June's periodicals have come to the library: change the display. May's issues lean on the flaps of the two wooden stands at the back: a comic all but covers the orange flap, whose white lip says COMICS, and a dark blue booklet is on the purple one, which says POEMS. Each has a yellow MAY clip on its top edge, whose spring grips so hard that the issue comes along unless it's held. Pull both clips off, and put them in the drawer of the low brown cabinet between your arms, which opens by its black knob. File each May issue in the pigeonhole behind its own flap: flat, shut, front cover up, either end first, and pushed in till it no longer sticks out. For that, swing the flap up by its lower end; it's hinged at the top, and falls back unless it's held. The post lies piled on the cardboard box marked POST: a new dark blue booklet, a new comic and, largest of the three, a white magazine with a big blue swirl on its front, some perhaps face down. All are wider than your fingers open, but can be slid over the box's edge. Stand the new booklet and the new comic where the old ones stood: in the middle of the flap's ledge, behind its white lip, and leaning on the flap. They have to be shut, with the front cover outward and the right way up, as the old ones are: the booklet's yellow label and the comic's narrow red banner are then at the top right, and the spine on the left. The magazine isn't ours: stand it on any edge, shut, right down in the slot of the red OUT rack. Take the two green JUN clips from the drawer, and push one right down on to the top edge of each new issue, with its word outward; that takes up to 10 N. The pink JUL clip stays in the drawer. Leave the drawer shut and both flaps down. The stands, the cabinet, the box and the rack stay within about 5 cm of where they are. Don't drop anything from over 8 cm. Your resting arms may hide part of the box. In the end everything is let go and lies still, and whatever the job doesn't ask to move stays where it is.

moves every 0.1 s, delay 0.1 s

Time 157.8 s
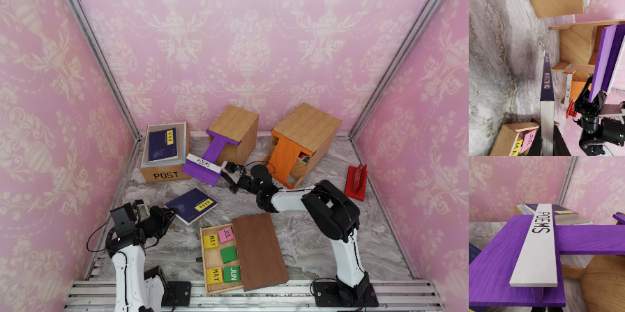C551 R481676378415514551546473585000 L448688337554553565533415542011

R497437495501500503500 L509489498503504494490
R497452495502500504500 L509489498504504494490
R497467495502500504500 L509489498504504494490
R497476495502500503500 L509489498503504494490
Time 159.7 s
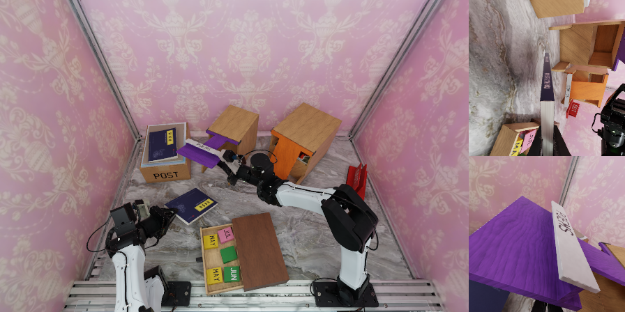C551 R480661377415513551546473585000 L448688337554553565533415542011

R499495499 L509489498504504494490
R500495499 L508489498504504494490
R500495499 L508489498504504495490
R500495499 L509489498504504495490
R500495499 L509489497504504494490
R500495499 L509489498504504494490
R500495499 L509489498503504494490
R500495499 L509489498503504494490
R500496499 L509489498503504494490
R500497500 L509489498503504494490
L509489498503504494490
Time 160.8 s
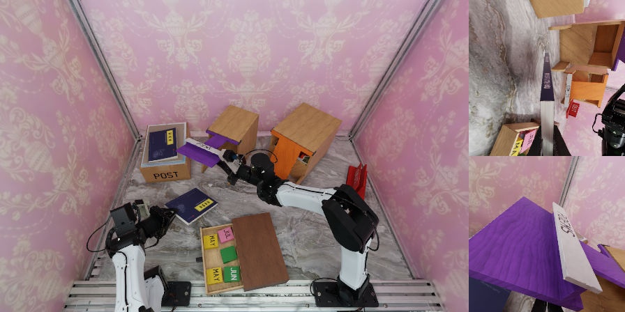C551 R480660377415512551546473584000 L448688337554553565533415542011

L509489498503504494490
L508490498503504495490
L507491498503503496490
L505493498502502497490
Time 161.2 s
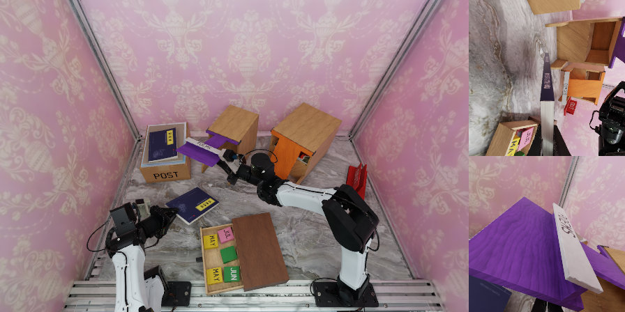C551 R480660377415511551546473584000 L449686337556551565532414540011

L504495498501502498490
L503497498
L503498498
L503498499
